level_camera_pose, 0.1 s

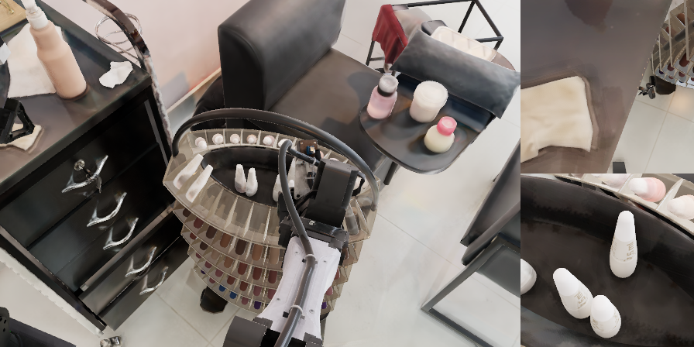R 70 708 410, -10 67 73, 99 4 11, 13. L -396 526 435, 14 89 43, 95 0 -33, 92. Camera 1522, 0 84 54, 100 0 0
R518677352490567573599504511013 L401631359514589543595500467092

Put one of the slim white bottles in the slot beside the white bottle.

R518683351490566574599507507007
